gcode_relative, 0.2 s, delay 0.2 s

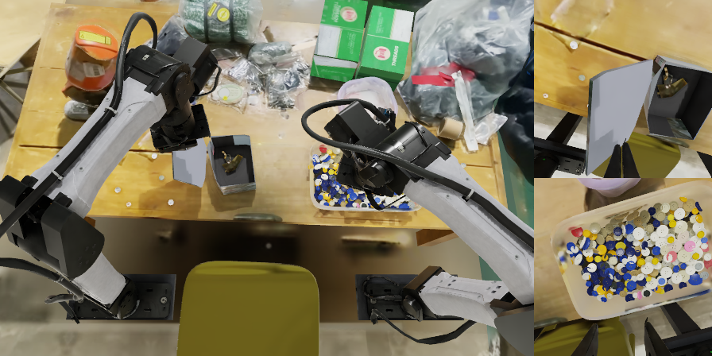R 230 -176 160, 26 -8 -96, -29 -96 0, 36. L 293 166 160, 1 6 -100, 29 -96 -6, 0. Camera -6 6 851, 32 0 -95, 0 -100 0

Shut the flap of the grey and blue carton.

T1 G91 G1 X0.0 Y0.0 Z0.0 A0.0 B0.0 C0.0 S35.6
T2 G91 G1 X-1.8 Y9.9 Z-31.7 A0.3 B0.2 C-0.2 S0.0
